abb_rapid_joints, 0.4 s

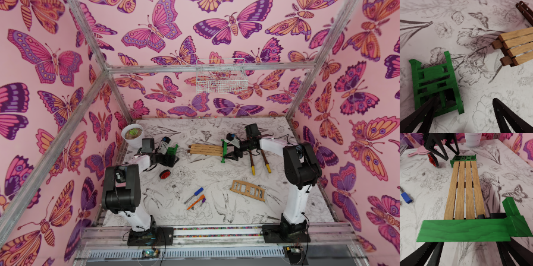R joints 14 115 75 -21 -50 -53, 403 -74 85, 12 82 -56, 99 -16 -3, 80. L joints 3 97 50 -10 31 21, 387 240 61, 50 -50 -71, -52 -83 21, 91. Camera -125 71 887, 64 0 -77, -2 -100 -2
T_ROB_R: MoveAbsJ [13.7,115.2,74.9,-21.1,-50.2,-53.0], vmax, fine, tool0;
T_ROB_R: g_MoveTo 79.9;
T_ROB_L: MoveAbsJ [3.5,96.8,50.4,-10.3,31.4,21.5], vmax, fine, tool0;
T_ROB_L: g_MoveTo 91.3;

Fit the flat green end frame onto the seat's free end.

T_ROB_R: g_MoveTo 39.1;
T_ROB_L: MoveAbsJ [5.3,95.3,45.3,1.8,20.1,6.4], vmax, fine, tool0;
T_ROB_L: g_MoveTo 92.4;
